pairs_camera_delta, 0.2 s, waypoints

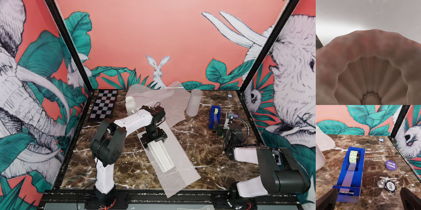R 391 105 921, 22 -47 85, 97 6 -22, 97. L -13 221 880, 15 76 64, 89 -39 25, 88. Camera 879, 1 -64 -77

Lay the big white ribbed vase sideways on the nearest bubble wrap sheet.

L: position x=-2 y=+5 z=-1 rotation rx=-1.1 ry=-0.5 rz=+0.2 grip=-41
